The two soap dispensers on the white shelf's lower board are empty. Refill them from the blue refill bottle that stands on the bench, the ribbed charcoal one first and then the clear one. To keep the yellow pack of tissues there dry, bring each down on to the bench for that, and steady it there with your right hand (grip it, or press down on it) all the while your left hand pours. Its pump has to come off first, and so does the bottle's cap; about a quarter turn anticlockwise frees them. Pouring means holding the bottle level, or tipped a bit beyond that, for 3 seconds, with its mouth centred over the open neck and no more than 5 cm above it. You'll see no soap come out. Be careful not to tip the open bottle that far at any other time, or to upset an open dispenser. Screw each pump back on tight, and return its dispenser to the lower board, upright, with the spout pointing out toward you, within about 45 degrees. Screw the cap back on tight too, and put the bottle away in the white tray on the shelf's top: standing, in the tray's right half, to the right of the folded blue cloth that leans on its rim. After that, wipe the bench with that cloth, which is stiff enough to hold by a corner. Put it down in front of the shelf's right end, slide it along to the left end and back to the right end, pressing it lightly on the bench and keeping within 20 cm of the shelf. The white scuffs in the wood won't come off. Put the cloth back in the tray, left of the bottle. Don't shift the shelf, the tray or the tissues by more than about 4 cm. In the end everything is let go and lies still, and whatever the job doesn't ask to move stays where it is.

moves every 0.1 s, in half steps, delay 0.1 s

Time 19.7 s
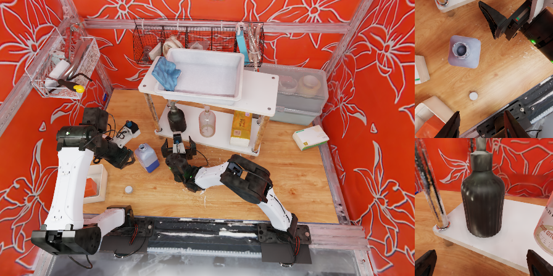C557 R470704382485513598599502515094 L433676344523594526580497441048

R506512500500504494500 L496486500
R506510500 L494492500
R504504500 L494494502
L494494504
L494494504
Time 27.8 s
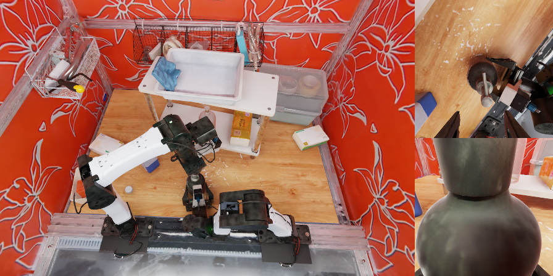C557 R490722336486507599599501514075 L491681335514599507550499413048

hold
hold
hold
hold
hold
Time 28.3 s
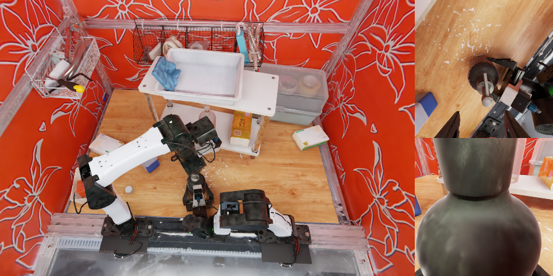C557 R490722336487507599599500513075 L491681335514599507550499414048

hold
hold
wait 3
L498506496496488502495
L494512494492474506495
L498526492488466511495
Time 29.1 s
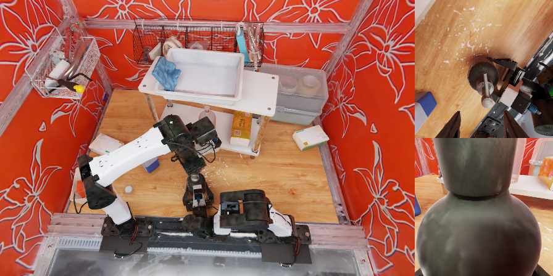C557 R490722336487507599599500513075 L491681335513599507552499415045

L500536492487462515500
L502544492487466517500
L502548494489470515500
L502550496490478510500
L506550498494484506500
